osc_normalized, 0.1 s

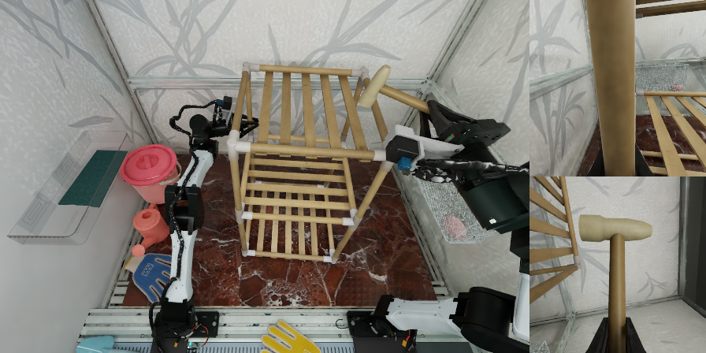R 212 -210 652, 97 18 15, -13 -12 98, 15. L 554 92 357, 8 -99 13, -100 -8 -2, 16. Camera -120 64 893, 63 -1 -78, 0 -100 1

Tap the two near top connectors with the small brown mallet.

[0.000, 0.000, 0.000, 0.000, 0.000, 0.000, 1.00, 0.000, 0.000, 0.000, 0.000, 0.000, 0.000, 1.00]
